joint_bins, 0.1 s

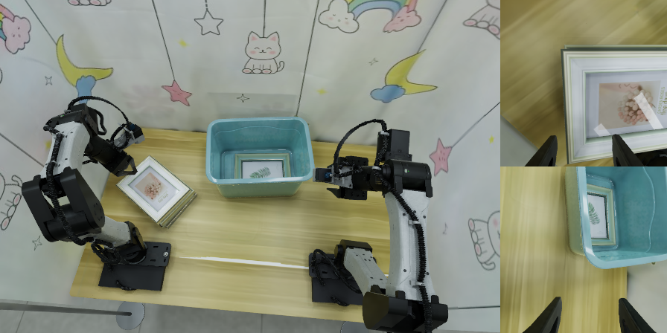R joints -4 54 64 -78 -31 -94, 184 -233 243, 34 50 -79, 92 0 40, 52. L joints 22 83 63 -71 16 58, 234 356 130, 8 -26 -96, -58 -79 17, 47. Camera -162 -40 955, 46 3 -89, 7 -100 1

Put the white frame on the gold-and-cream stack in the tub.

128 128 128 128 128 128 141 128 129 121 136 128 128 132
